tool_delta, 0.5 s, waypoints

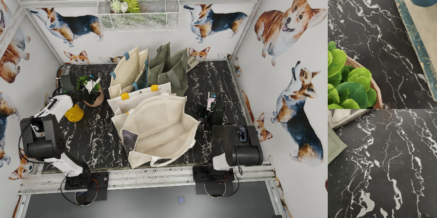R 247 859 510, -1 48 87, 100 4 -1, 91. L -360 807 550, 33 72 62, 83 9 -55, 16. Camera 921, 1 87 49, 100 -1 0

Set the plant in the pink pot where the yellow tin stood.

R500500500 L500500499500501500484
